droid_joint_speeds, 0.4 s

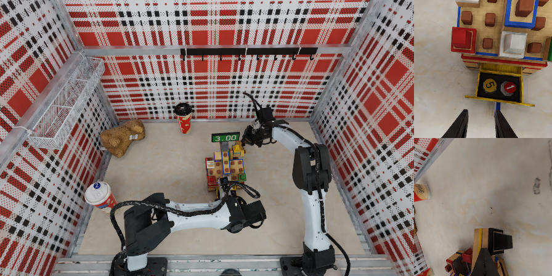R joints 11 135 111 -37 -25 38, 540 -123 81, 35 51 -79, -23 -77 -60, 0. L joints -73 106 73 -49 -45 -79, 216 -3 110, 70 11 -71, 16 -99 0, 30. Camera -122 57 899, 64 0 -77, -1 -100 -1

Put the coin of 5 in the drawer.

[0.01, -0.22, -0.24, 0.16, 0.04, 0.01, 1.00, 0.00, 0.00, 0.00, 0.00, 0.00, 0.00, 0.68]
